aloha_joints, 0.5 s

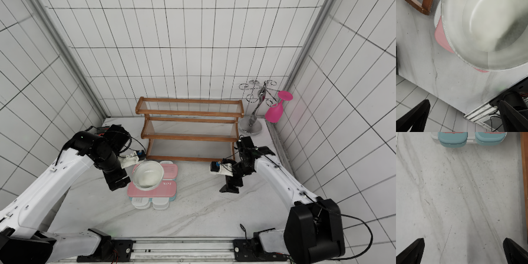R joints 11 83 60 -59 -34 -76, 240 -163 120, 0 57 -82, 100 -1 -1, 92. L joints -21 79 81 -88 -9 37, 227 249 200, 12 13 -98, -83 -53 -17, 91. Camera -56 -59 791, 65 0 -76, -1 -100 0
[-0.361, 1.387, 1.420, -1.534, -0.158, 0.645, 0.99, 0.197, 1.442, 1.040, -1.037, -0.602, -1.333, 0.99]

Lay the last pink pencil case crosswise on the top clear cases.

[-0.128, 1.353, 1.376, -1.476, -0.095, 0.934, 0.99, 0.197, 1.442, 1.040, -1.037, -0.602, -1.333, 1.00]
